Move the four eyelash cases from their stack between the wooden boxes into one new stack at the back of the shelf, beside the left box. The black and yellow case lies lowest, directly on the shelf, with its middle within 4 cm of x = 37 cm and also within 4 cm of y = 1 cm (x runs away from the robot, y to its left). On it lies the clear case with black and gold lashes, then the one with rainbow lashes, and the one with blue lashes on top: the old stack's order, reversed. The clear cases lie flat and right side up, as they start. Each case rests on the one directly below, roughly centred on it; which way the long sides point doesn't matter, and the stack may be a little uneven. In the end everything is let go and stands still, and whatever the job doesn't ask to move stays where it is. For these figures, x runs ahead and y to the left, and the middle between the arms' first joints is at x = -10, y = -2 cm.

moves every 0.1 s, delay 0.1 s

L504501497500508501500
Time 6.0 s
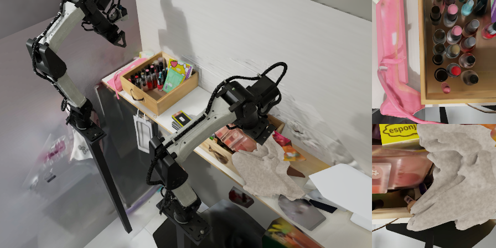C550 R559685388534588534570500429094 L432684511534588532572498431094

L509502493500516501500
L519505486500524501500
L527506479499528501500
L534508472499529501500
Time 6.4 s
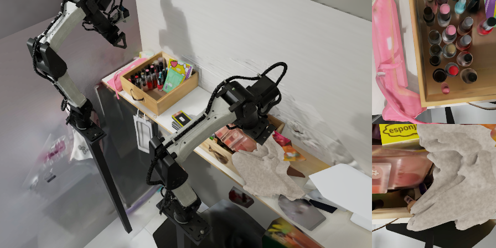C550 R559685388534588534570500429094 L434685510536589529563500422094

L538511469498528501500
L530510474498521501500
L530510477499520501500
L533510477499520500500
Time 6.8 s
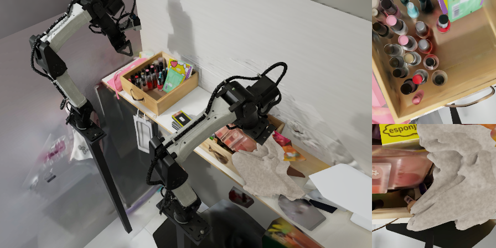C550 R559685388534588534570500429094 L444688501540590518541501409094

L530509479499518500500
L532510479499519500500
L533510477499520500500
L530509479499519499500
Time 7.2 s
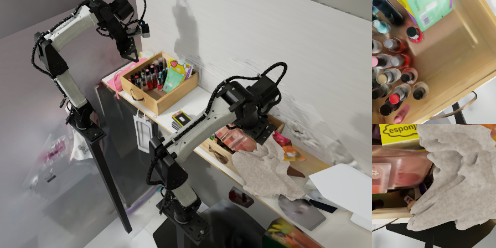C550 R559685388534588534570500429094 L453691495541591511523501403094

L531509477499519499500
L533509476499520499500
L530509478499519499500
L532509477499520499495
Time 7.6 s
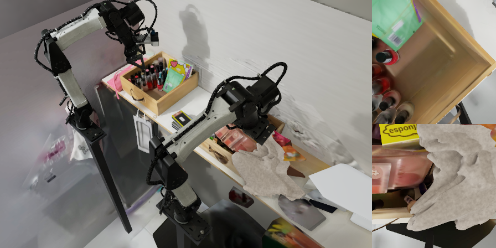C550 R559685388534588534570500429094 L463694488540591502504501400094

L534507477499521498495
L531504478500519498500
L534504476499520497500
L534503476500521497500
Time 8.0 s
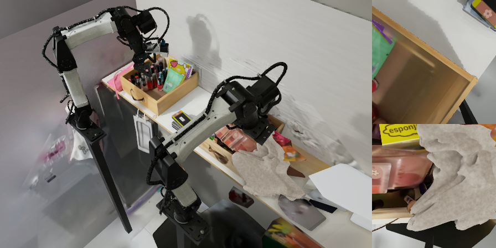C550 R559685388534588534570500429094 L471699482537593494486499401090

L530502478499519497500
L532505476499520497500
L533507475499521497500
L530504477499519497500
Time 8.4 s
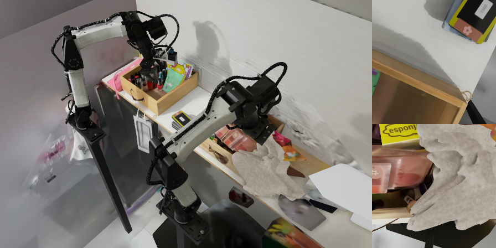C550 R559685388534588534570500429094 L480703476535593488468499405090

L531507475498521498500
L529507476498520498500
L527507477498520498500
L522507477497519499500
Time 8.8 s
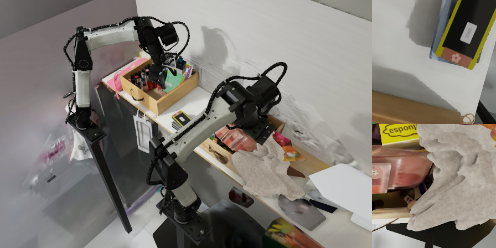C550 R559685388534588534570500429094 L490707470532593482451500413090

L518505481497517499500
L514503483497515500500
L509503483497513501500
L506503484497512501500
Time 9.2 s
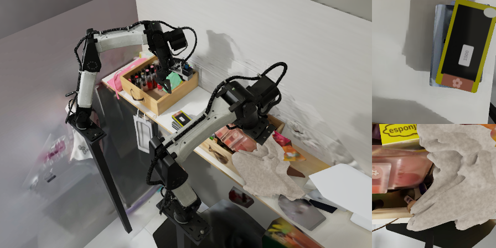C550 R559685388534588534570500429094 L497710467531592478439502421090

L502503485497510502500
L501503486496512503500
L501503487496514503500
L501504486496516504500
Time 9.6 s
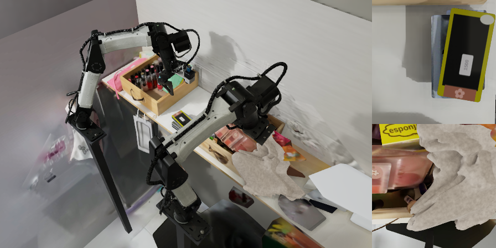C550 R559685388534588534570500429094 L500711465530592476433502426090

L498505485496516504500
L495503486496512504500
L492501487496509504500
L492499489496506504500
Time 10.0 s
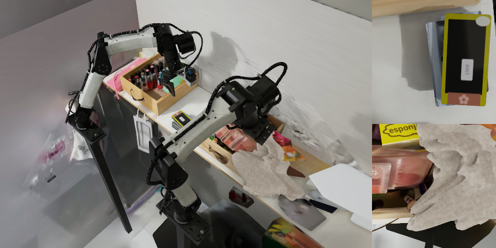C550 R559685388534588534570500429094 L502712464526593473425502434090

L494499490496504503500
L494501490496503504500
L494502490495503504500
L495501491496503503500
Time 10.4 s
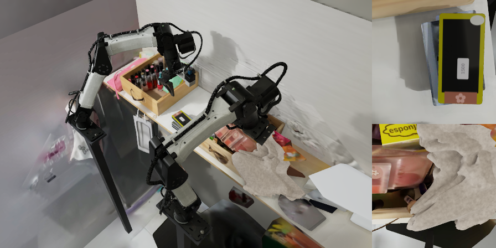C550 R559685388534588534570500429094 L501712463524593471423500436090

L496500494497502502500
L497499497
L499499499
hold
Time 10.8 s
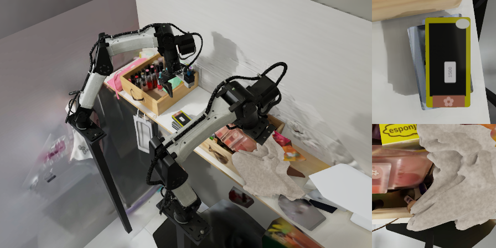C550 R559685388534588534570500429094 L500712461522592469422497438090

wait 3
L502506496
L504512492
L506524485501499501500
L508534481
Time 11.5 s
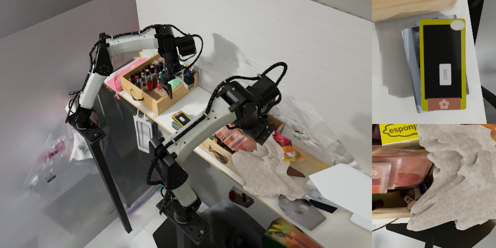C550 R559685388534588534570500429094 L500714459520593468421495439090

L510531483503497499500
L511530489504496496500
L513529495505495494500
L512532498505495495500
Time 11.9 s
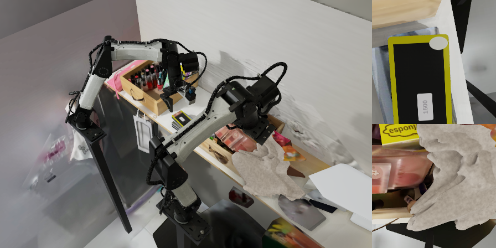C550 R559685388534588534570500429094 L500728451514593466420490441090

L512518501505495494500
L512514503505495493500
L510515505504496494500
L506518505504496495500
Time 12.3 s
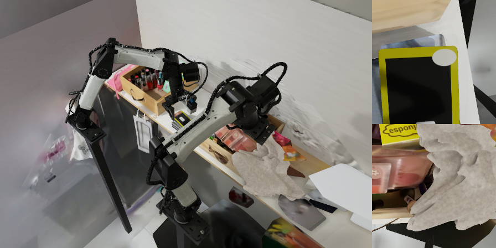C550 R559685388534588534570500429094 L502736450515593468420492440090

L506515505504496496500
L506512505503496496500
L506508505503496496500
L504509505503496497500
